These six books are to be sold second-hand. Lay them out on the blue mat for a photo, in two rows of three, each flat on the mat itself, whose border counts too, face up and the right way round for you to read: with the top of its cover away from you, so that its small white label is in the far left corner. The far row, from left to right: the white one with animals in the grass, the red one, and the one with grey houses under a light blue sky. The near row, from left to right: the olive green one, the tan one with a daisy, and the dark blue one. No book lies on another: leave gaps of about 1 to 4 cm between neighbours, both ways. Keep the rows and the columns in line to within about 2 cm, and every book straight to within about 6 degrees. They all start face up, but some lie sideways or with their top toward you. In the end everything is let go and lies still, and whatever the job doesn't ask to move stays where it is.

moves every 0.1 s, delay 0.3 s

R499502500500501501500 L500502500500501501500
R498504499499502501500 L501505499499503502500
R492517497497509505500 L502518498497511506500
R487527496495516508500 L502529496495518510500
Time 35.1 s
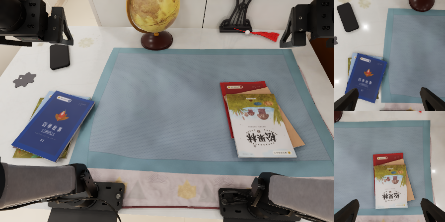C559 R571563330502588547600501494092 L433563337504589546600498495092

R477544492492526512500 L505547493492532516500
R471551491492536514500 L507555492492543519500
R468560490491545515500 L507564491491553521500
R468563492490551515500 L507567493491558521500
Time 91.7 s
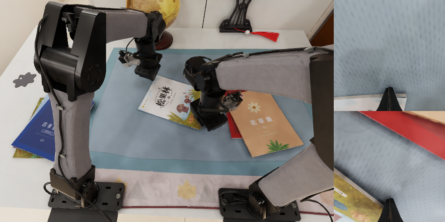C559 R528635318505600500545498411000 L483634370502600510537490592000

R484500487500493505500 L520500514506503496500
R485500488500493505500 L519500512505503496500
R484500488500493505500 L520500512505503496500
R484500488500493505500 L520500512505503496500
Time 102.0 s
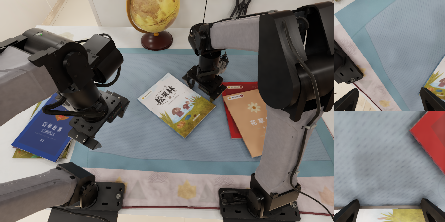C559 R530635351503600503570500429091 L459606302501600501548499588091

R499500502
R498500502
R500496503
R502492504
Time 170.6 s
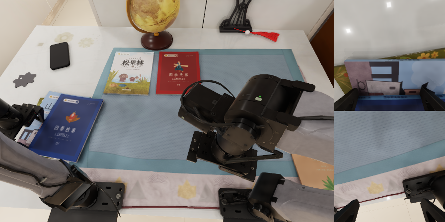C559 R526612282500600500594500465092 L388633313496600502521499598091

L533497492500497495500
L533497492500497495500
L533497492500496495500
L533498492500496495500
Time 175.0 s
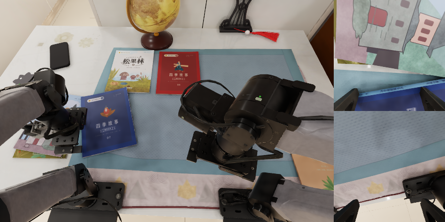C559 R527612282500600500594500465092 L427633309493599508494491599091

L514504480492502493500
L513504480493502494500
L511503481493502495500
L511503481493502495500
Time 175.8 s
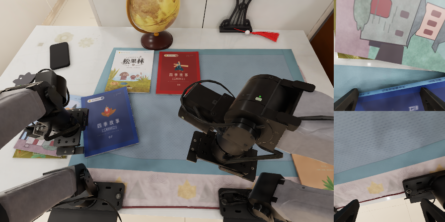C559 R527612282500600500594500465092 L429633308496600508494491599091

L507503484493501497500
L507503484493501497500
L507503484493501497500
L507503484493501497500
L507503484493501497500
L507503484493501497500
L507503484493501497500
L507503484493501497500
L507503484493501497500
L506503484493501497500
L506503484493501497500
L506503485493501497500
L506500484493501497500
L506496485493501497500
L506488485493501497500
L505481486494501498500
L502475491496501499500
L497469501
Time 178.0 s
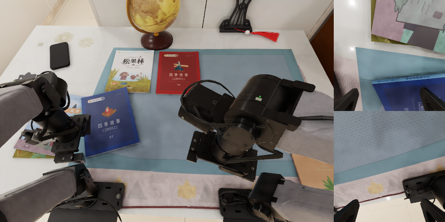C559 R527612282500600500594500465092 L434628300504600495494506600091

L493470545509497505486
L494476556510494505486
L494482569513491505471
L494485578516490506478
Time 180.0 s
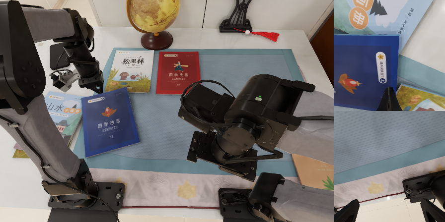C559 R527612282500600500594500465092 L437628350503600491473509596000

L492500529511499504500
L492500526510499504500
L492499524509499504500
L492499524509499504500
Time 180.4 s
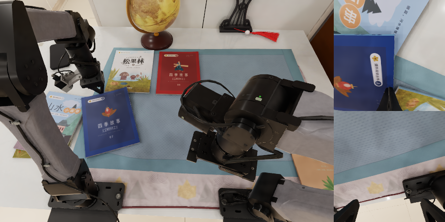C559 R527612282500600500594500465092 L437629352503600493473507596000

L492499523509499504500
L492498523509499504500
L493498521508499503500
L494497517506499503500
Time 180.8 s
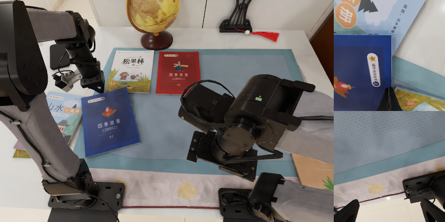C559 R527612282500600500594500465092 L437630353503600494473506596000

L494496513505499503500
L495495510504499503500
L496496506
L498497502
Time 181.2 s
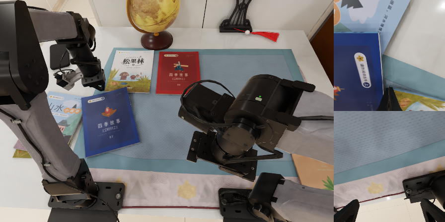C559 R527612282500600500594500465092 L437630357502600499472501596000

L499498500
L500498499
hold
hold
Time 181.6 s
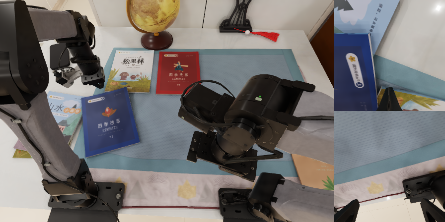C559 R527612282500600500594500465092 L436630358500600501472499596000

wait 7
L500502499
L500505499
L500507499
L500509499
L500509498
L501509497
L501509496
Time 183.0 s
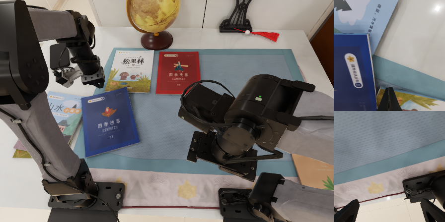C559 R527612282500600500594500465092 L436630359500600502472498596000

L501509495
L500509495
L500509495
L500507495
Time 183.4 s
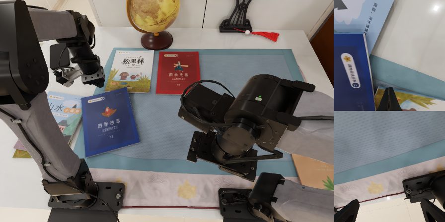C559 R527612282500600500594500465092 L436630360499600503472497596000

L501505497
L500504499
L500503499
L500503499
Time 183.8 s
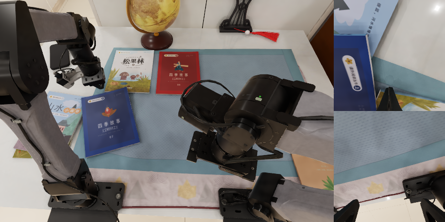C559 R527612282500600500594500465092 L436631358500600502472498596000

L501503499
L500502499
L500502499
L500502499
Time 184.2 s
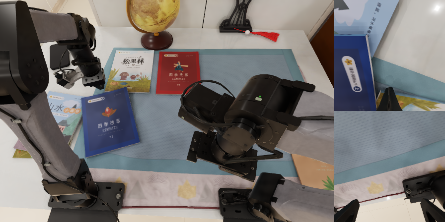C559 R527612282500600500594500465092 L436632359500600502472498596000

hold
hold
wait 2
L501500498
L502500496
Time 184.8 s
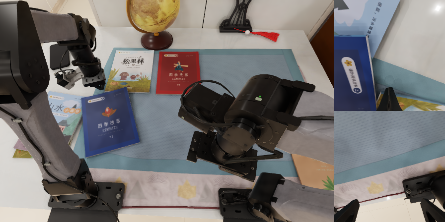C559 R527612282500600500594500465092 L436632358500600502472498596000

L503500493
L504499492
L505496493
L506492495
L507492493
L507492490
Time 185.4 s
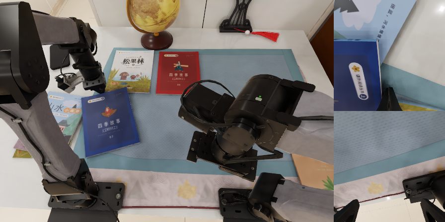C559 R527612282500600500594500465092 L436634355500600499471501596000

L507492489
L506492488
L506493487
L506493487
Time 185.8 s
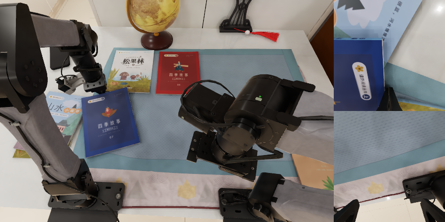C559 R527612282500600500594500465092 L437634354499600501472498596000

L506494486
L507494485
L507494484
L507495483
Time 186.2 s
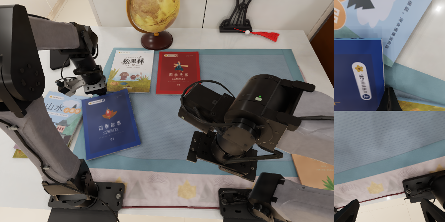C559 R527612282500600500594500465092 L437634352499600502472497596000

L507495483
L507495482
L507495481
L507495480
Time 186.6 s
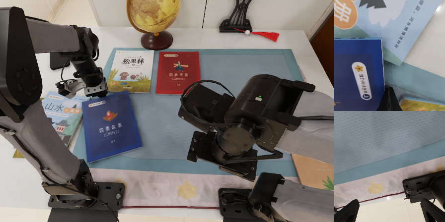C559 R527612282500600500594500465092 L438634350499600503472496596000

L506495483
L506495484
L506495484
L506495484
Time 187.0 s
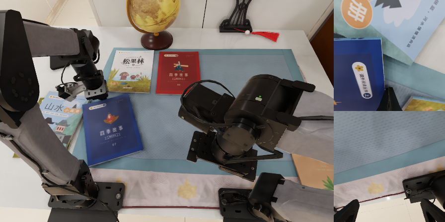C559 R527612282500600500594500465092 L439634347499600503472496596000

L506495484
L506495484
L506495486
L505495488
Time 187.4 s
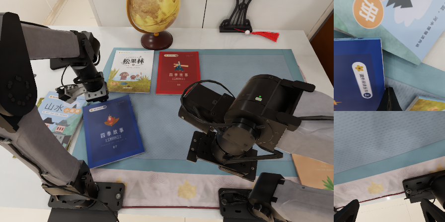C559 R527612282500600500594500465092 L439634345499600503472496596000

L504495489
L504495490
L504495490
L504495490
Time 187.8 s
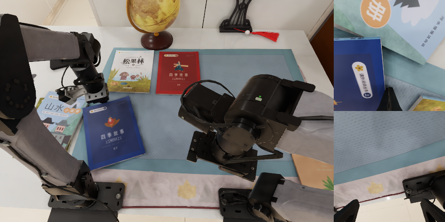C559 R527612282500600500594500465092 L440634344499600503472496596000

L504495491
L503495493
L502495496
L501496499
L500498501
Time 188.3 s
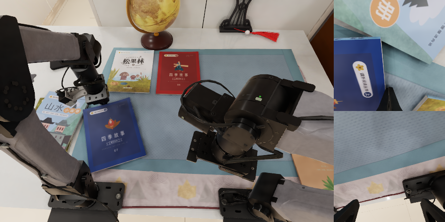C559 R527612282500600500594500465092 L441634342499600502472498596000

hold
L500499502
L500499502
L500499502
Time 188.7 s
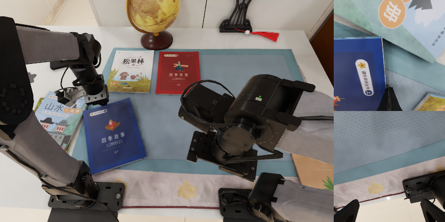C559 R527612282500600500594500465092 L441633341499600501471499596000

L500499502
L500499502
L500499502
L500500502
L500500502
R501500501500502500500 L499495504
R502500503500504500500 L499491506
R510497511500513500500 L498483506500503499500
R517495519500522500500 L497475507501505500500
R532490528500535500500 L496474502501515500514
R542486533500544500500 L494475496501525501506
R554482532500551500500 L491483488501539501509
R560482528499554500500 L490490484502551501500
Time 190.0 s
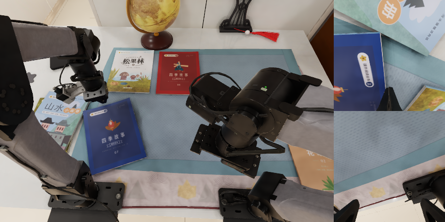C559 R531611287499600500584500446092 L441628342500600500475500597003

R560484518498550499500 L489496481502560501516
R556486511497546500500 L489502476501565502511
R541490504497534500500 L489504476501568503517
R530493500497526500500 L489503477502570503512
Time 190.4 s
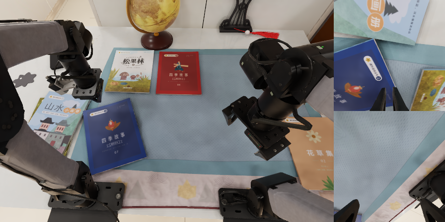C559 R551606298499600503538503407092 L439623337501600503515497599017

R515496498498514500500 L489502479503571504517
R507497499498508500500 L489502481504571504511
R503498499498505500500 L489502481504571504517
R502498500498504500500 L489503481503571505512
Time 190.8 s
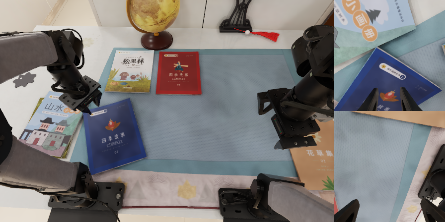C559 R563604299499600502507502400092 L436623328501600502571498571039

R502498500498503500500 L489503481503572505517
R502498500498503500500 L490503481502572505511
R502498499 L489503480501572505517
R501499499 L489503480500572506511
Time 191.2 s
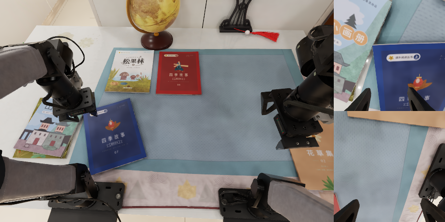C559 R563604299499600501506501400092 L432623321501600505599499513061

L490503479499572506517
L490503478499571506511
L490505480498565505510
L490507482497559505500
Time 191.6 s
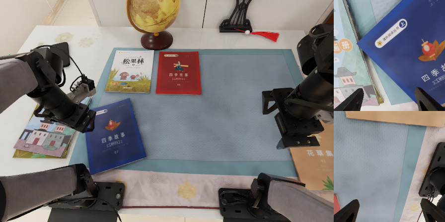C559 R563603299499600500503500400092 L429622314500600506586503449082

L492512488496545503500
L494516491495534502500
L495519496495521501500
L495522499494513500500
